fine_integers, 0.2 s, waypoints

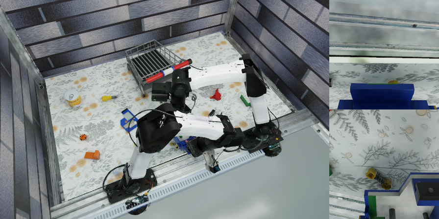R 136 57 108, -14 10 -98, 17 -98 -12, 12. L 33 21 72, 43 18 -89, -17 98 12, 48. Camera -344 303 955, 55 -22 -81, -38 -92 0
13555,5738,10786,-30147,-2642,2064,1215,3307,2134,7183,-1955,26722,2098,4824

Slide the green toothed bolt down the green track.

13667,5986,10367,-30162,-2619,2124,700,3302,2094,7173,-1961,26727,2074,3802
